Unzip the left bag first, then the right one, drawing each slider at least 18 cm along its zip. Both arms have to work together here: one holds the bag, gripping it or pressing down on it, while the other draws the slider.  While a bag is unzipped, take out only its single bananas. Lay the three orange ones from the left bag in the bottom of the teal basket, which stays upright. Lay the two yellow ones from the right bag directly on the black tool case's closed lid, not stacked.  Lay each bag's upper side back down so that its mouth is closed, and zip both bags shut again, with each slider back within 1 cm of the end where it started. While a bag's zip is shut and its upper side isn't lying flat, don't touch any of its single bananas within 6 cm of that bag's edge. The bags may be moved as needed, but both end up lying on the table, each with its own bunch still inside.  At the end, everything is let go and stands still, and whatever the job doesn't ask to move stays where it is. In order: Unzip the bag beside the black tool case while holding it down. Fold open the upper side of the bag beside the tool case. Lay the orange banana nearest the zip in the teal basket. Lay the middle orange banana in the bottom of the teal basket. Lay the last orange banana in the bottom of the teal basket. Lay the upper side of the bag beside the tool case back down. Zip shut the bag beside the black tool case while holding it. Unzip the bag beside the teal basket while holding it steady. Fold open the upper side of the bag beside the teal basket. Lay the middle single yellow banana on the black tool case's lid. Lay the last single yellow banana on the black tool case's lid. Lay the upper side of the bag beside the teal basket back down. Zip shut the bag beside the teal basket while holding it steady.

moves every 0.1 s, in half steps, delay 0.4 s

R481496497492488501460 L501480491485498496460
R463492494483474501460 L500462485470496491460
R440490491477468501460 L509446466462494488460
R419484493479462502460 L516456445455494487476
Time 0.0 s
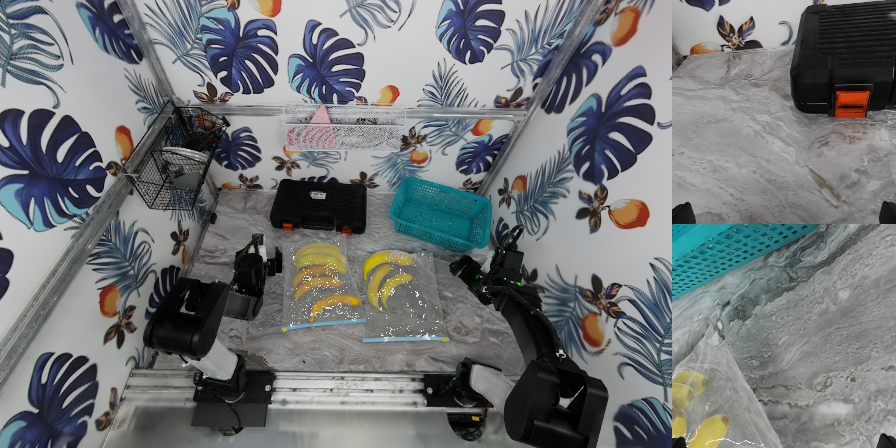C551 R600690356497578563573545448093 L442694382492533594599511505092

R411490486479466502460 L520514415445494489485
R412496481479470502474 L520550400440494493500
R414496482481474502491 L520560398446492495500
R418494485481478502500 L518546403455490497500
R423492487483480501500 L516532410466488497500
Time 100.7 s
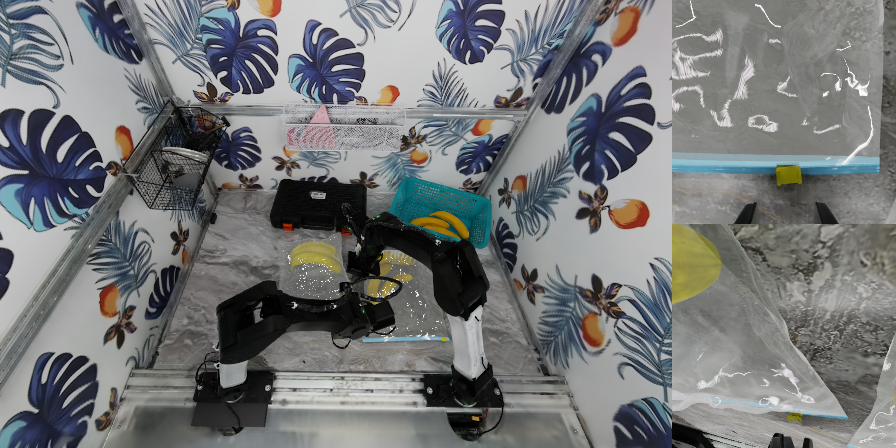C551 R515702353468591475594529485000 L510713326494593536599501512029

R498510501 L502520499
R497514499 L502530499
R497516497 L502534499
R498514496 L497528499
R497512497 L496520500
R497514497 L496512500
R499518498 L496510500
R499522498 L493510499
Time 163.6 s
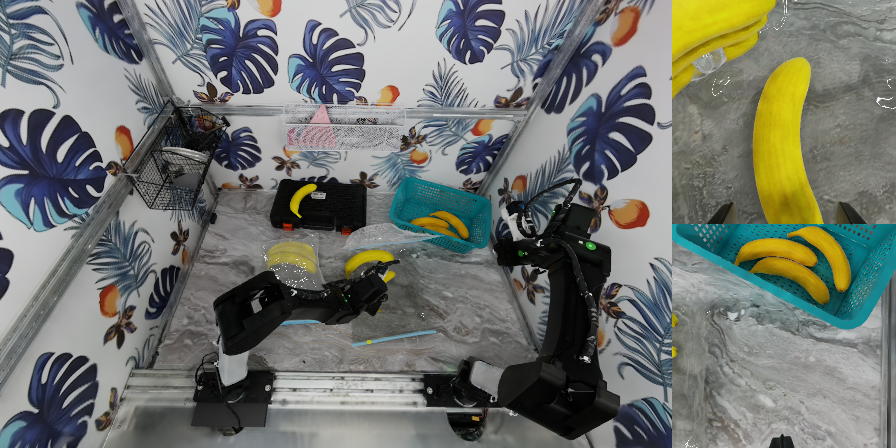C551 R606650355491578562599501512000 L534706350545568557579500439051

hold
hold
L505516513500494500500
L513532525500488500500
L516542532500486500500
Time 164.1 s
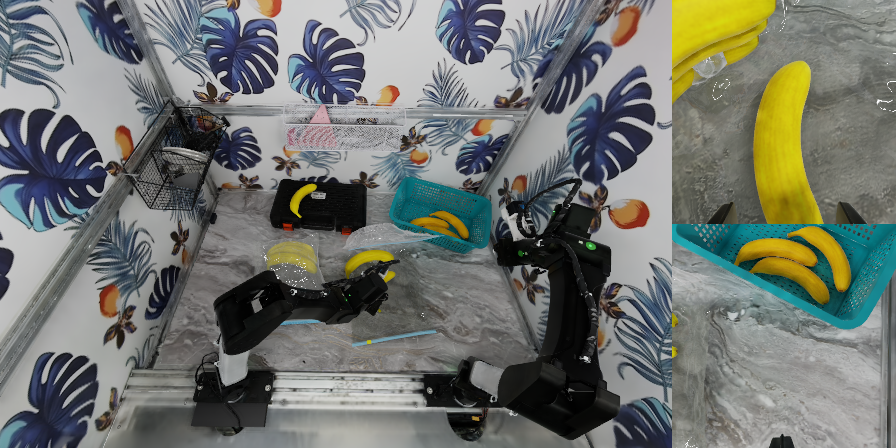C551 R606650355491578562599501512000 L535705351545568558579500438051

L511540532500486500500
L507524527501488497500
L508514525502490495500
L507510521502492495500
L505512517501494497500
L504512516
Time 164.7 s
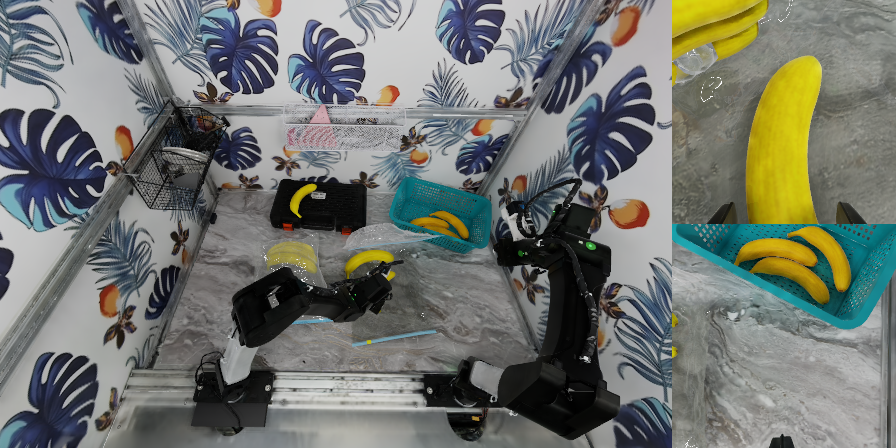C551 R606650355491578562599501512000 L537713355542570559581502441051

L504512514
L503510512
L502512510
L501508508
L502506506
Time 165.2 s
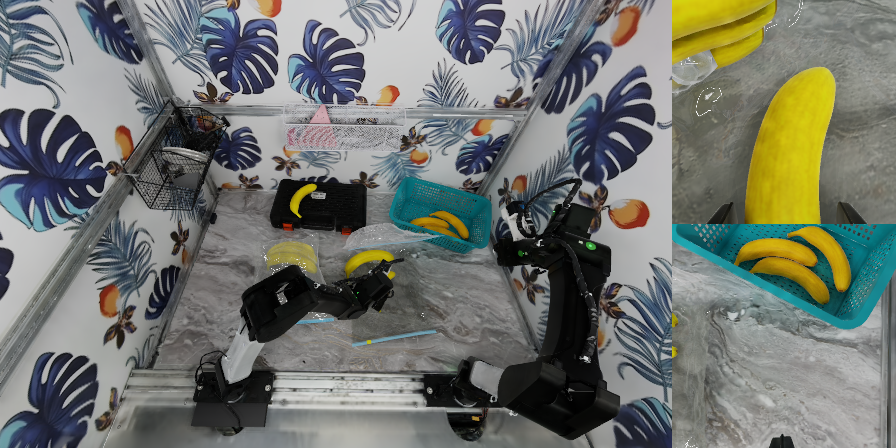C551 R606650355491578562599501512000 L539716358541569560582501443051

L501502502499498498494
L501502502499498498494
hold
hold
L497504499
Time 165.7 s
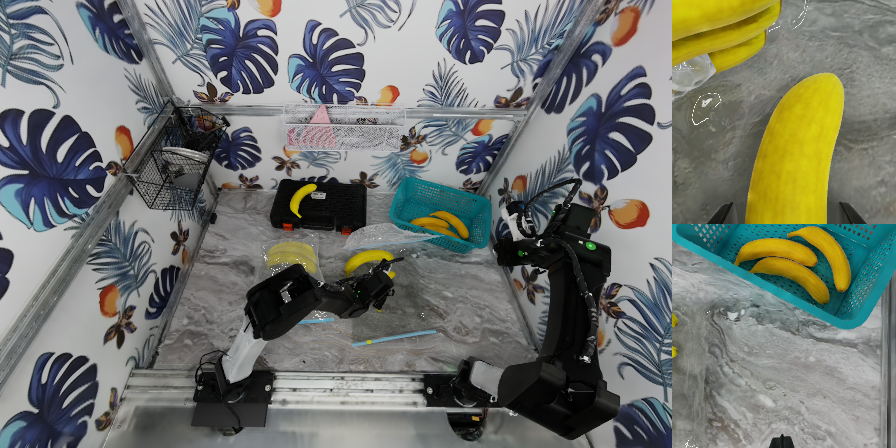C551 R606650355491578562599501512000 L540717360541568560583501444050

hold
L497502499500498500479
L497502499500500500479
L497502499500500500488
L497502499500500500494
L497502499500500500494
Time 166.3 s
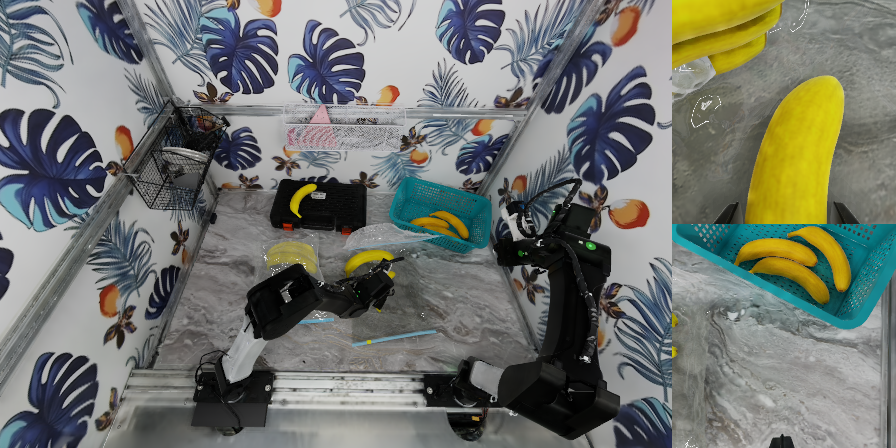C551 R606650355491578562599501512000 L540717360541568561583500444041

L497504499501500502494
L497504499501500502504
L497504497
L497504497
L497502497
L497502499
L497502499
L497502499
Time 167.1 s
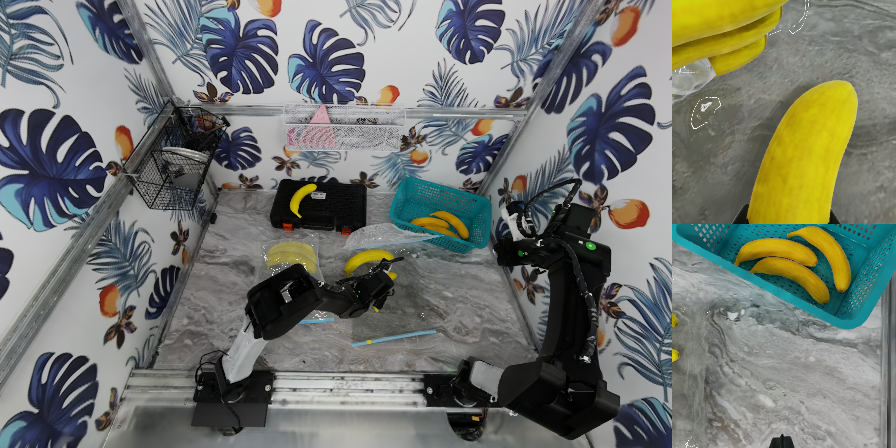C551 R606650355491578562599501512000 L540717360541568561583500444031

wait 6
L499488498
L499474498
L499476498
L499476498
L502468495499516498500
L503460492499530498500
L505458487499544498500
L510456487498552496500
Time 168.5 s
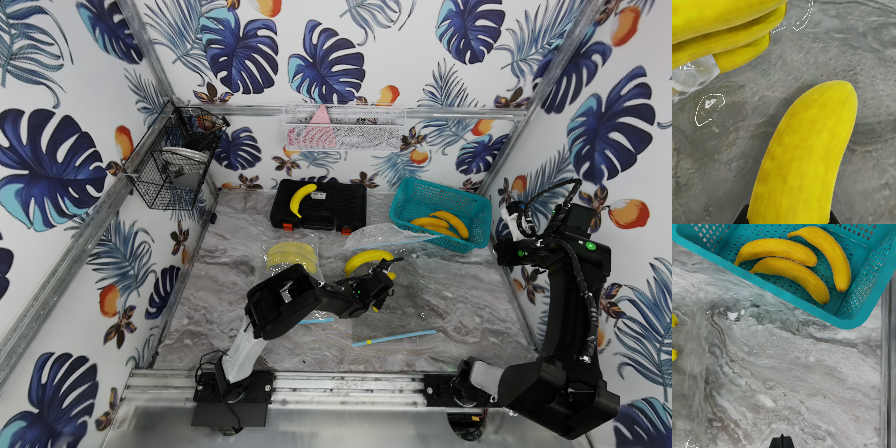C551 R606650355491578562599501512000 L539717360540568561583501444031

L517456484499556494500
L522452480501560491500
L525428467502548490500
L528404458503534488500
L509396444505514487500
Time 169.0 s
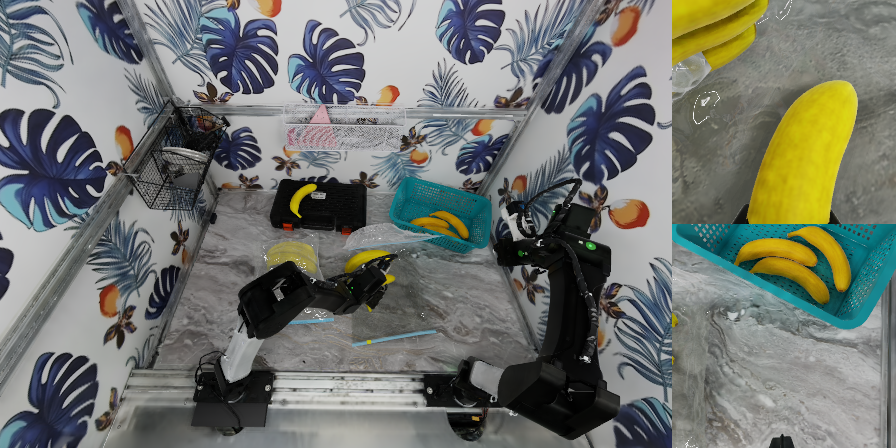C551 R606650355491578562599501512000 L537716359547571553573502432031

L485404439507498486500
L457428436504490490500
L441444449503482492500
L432446464502480490500
L431444471504478490500
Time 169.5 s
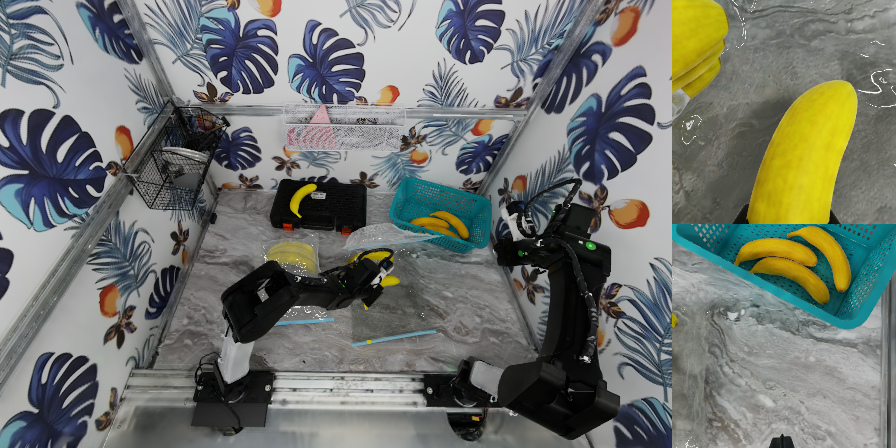C551 R606650355491578562599501512000 L537707354557569544559502420031

L429444472504480490500
L428444474504480490500
L424448476504482490500
L422450479502482490500
L420454486503482492500
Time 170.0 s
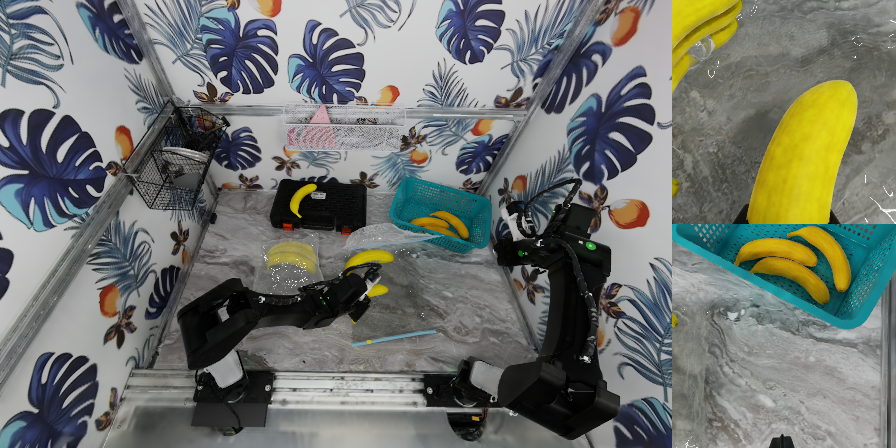C551 R606650355491578562599501512000 L524700343554568550566503425030

L418456491501484493500
L416458503499482494500
L412460513498482496500
L418464526498482496500
L423470533497484499500
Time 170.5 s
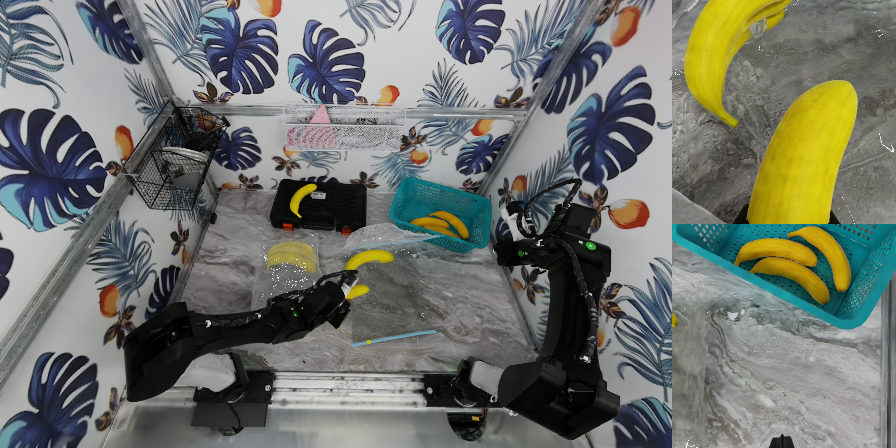C551 R606650355491578562599501512000 L509693337551565557573502432030

L436476545497488499500
L451476553497492497500
L471470565498496494500
L488460575501500493500
L503458584503502492500
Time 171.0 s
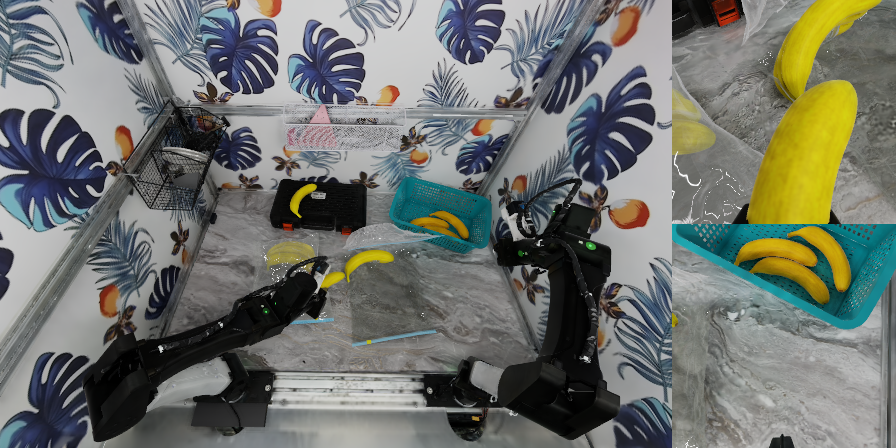C551 R606650355491578562599501512000 L491686344542563565583502445030

L509458587507502491500
L515456591508502488500
L519454596510502487500
L523452601512502488500
L526454602512502488500
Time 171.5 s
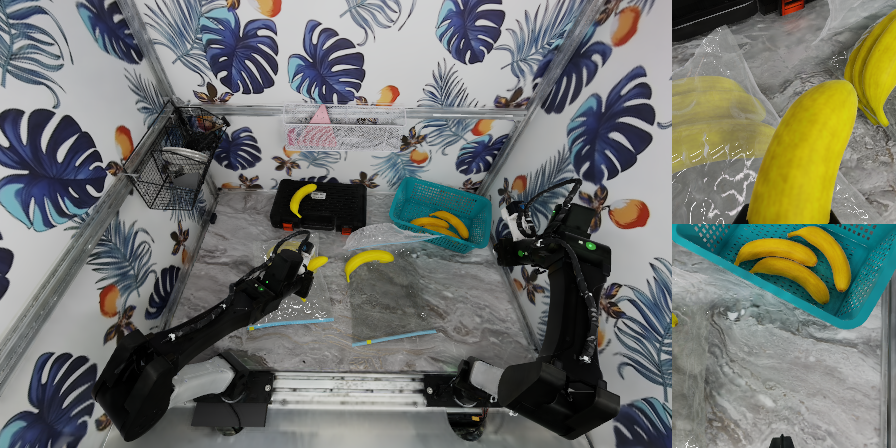C551 R606650355491578562599501512000 L481687357532568566589502454030

L528456601512502488500
L527458604512500488500
L527460604512500488500
L527464604513500490500
L529466603511500491500
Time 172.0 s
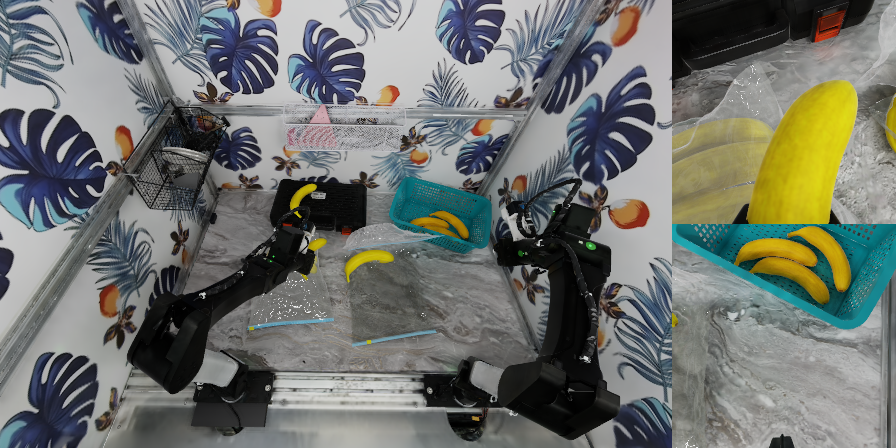C551 R606650355491578562599501512000 L481688375529570566591501459030

L529468603511500491500
L529468603511498491500
L525474600509498492500
L524478598508498492500
L522482597506496493500
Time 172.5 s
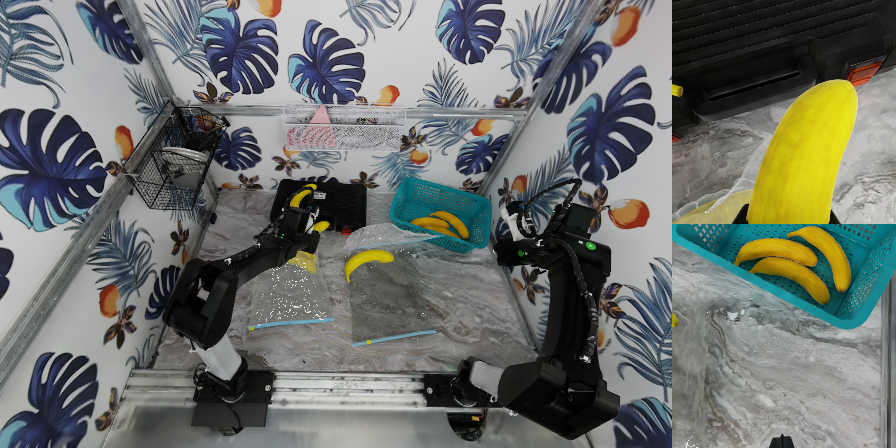C551 R606650355491578562599501512000 L484689393526569567593501463030

L523488595504496494500
L521492591502494495500
R473490503 L521496589500494496500
R447480503 L518500588500492496500
R425468504 L516504589498490496500
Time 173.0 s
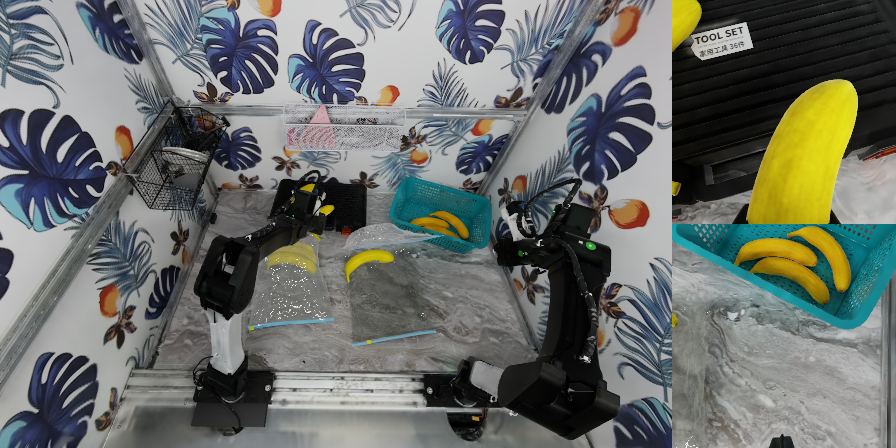C551 R606650355491578562599501512000 L488690412525567570594501465030

R423456502 L515510587499488498500
R428446500502510499500 L512522580497486499500
R433448500500512500500 L510534570496482500500
R436454499498514501500 L503530542496486500500
R438464503496516500500 L500520520497490497500
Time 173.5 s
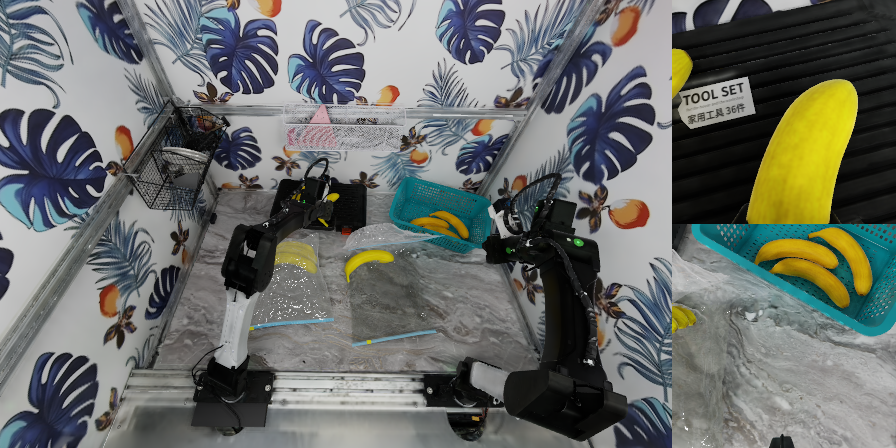C551 R597649356488578561599502517000 L493693430523567571595501469030

R439468504495516498500 L499506503
R440468508495516498500 L499502503
R442466507497518499500
R441466505497518499500
R468478501497516499500 L501504502
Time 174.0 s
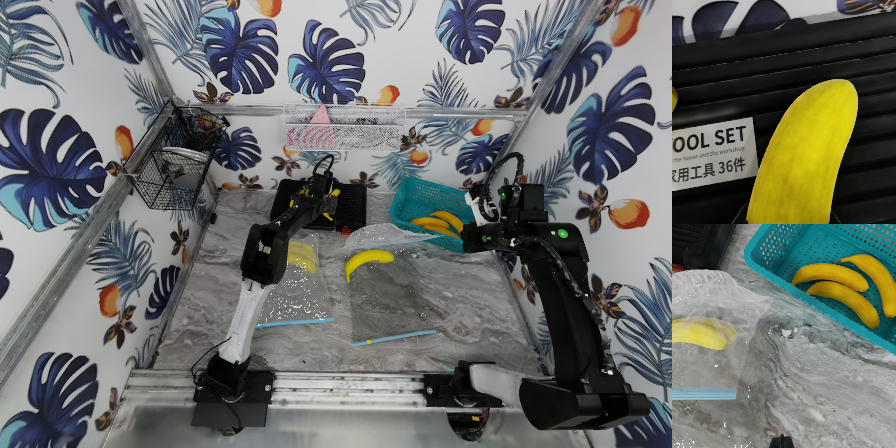C551 R579640358487578562598501519000 L495700441517568571597501476030

R495488498498516496500
R516496496498514496500 L501504502499500498524
R516494496500512496500 L501504502500500500524
R510492498501508497500 L501502502500500500515
R508492499501506497500
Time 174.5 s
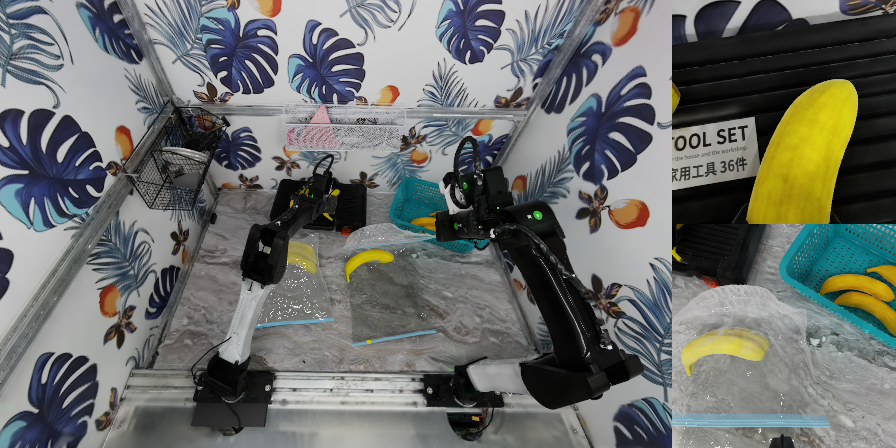C551 R565634360488579561598502518000 L495700441517568571597501477030

R506492499
hold
L499482494500502500508
L497464484500502500508
L497438477500502500511
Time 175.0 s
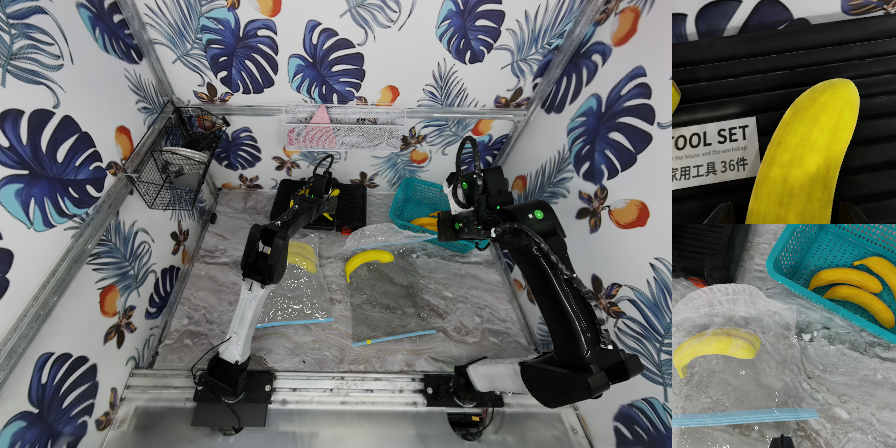C551 R567634359492579561599501512000 L495700441516568571597500477053

L495418474500502500507
L495404472
L498390479
L501382487509502496500
L503382492511502495500
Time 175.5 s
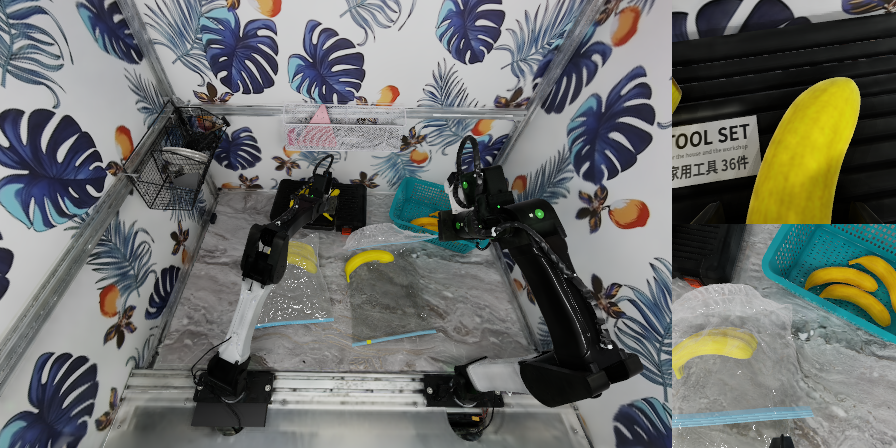C551 R568634359493579560599500511000 L494700440516569570597500477065

L506388493511502495500
L505396491511502495500
L505402491511502495500
L502406490511502495500
L504402494513502495500
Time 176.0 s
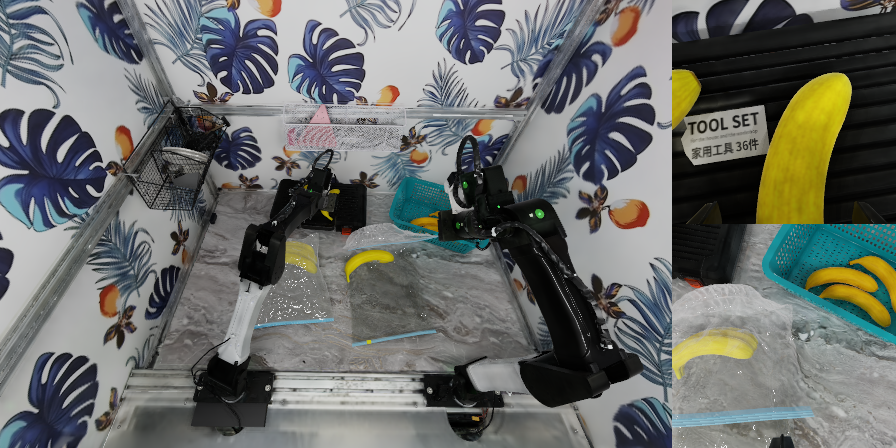C551 R567634359493579561599500512000 L493694437515572568597501477067

L506398493513502495500
L507400495515502494500
L505406496513502495500
L504416494513502495500
L504418494513502495500
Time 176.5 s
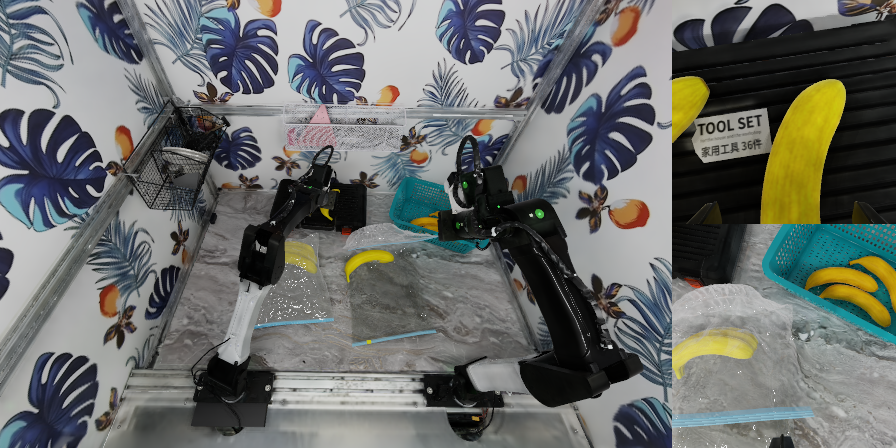C551 R567634359493579561599500512000 L493691437515573567597501477067

L504422494513502495500
L504422494513502495500
L505428496511502495500
L503450497507502497500
L503482497
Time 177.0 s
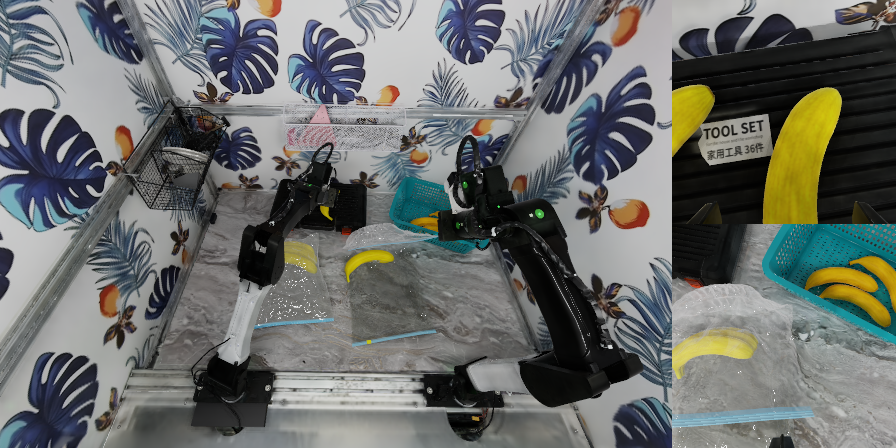C551 R567634359493579561599500512000 L493688437515572568597501477067

L502504499
L502508499
L502508499
L503506501
L502504504
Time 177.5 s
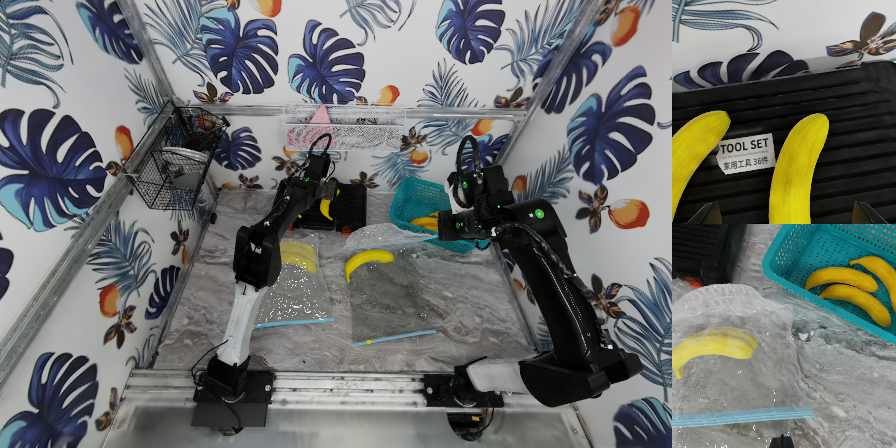C551 R567634359493579561599500512000 L493678437517567572597500477067

L502504504
L502506504
L501512502
L500514500
L500514500
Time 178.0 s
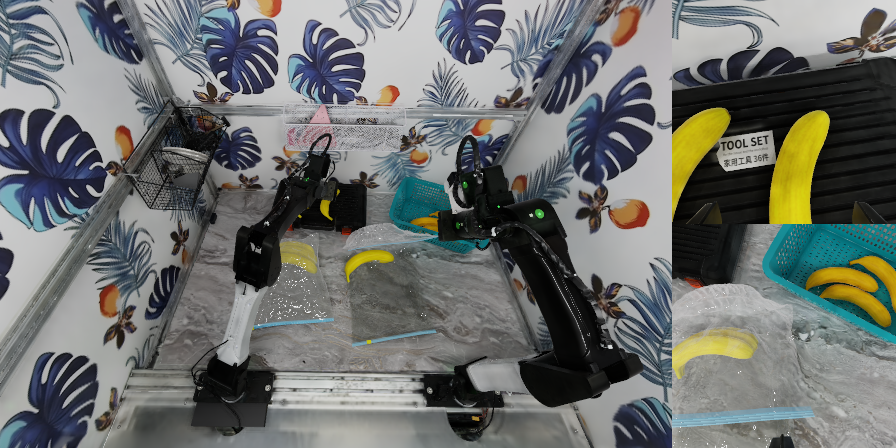C551 R567634359493579561599500512000 L493678437517568572597500477067

L500514500
L500514500
L500514500
L500514500
L500514500
R474502500 L500512500
R450502500497500499500 L500512500
R433504500 L500508500
R438508503497508497500
R449512502497514497500
R451510503497514497500
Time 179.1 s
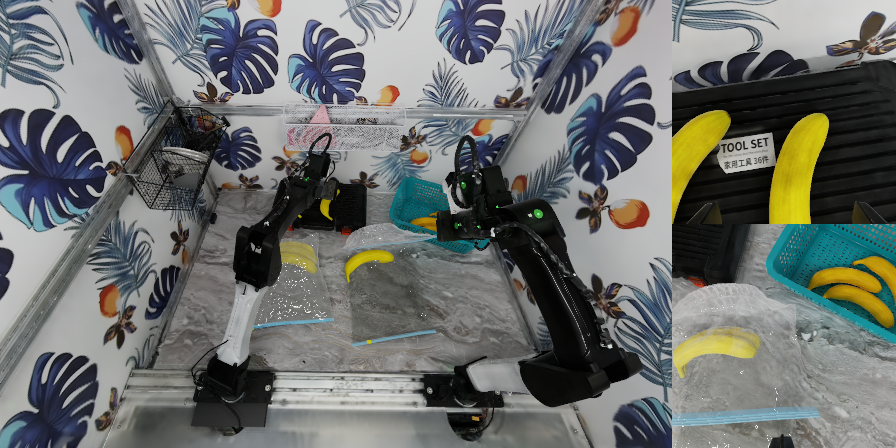C551 R564633359491579560599500514000 L493678437517568572597500477067

R452512510497514497500
R452516514498514496500
R474542522498514496500
R495564530500514496500
R510576535503512497500
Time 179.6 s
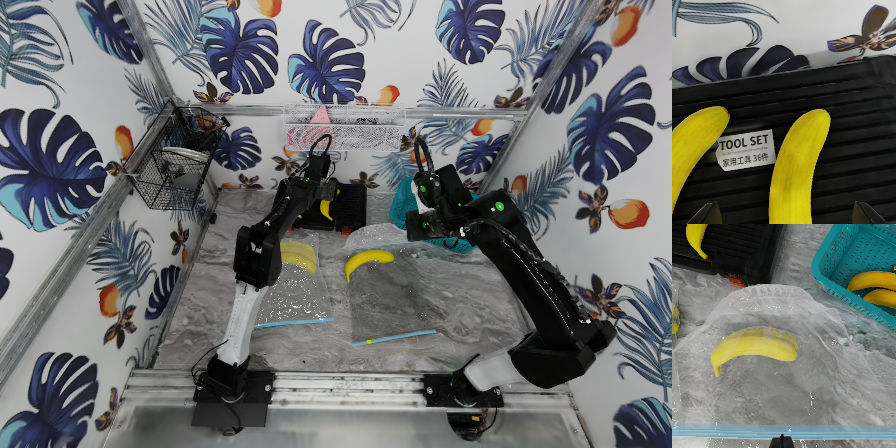C551 R548635360488580558598501518000 L493679437516568571597500477067

R512572534506510498500
R517548508510510502500
R518530481510508502500
R521522452508506503500
R522520439505506502500
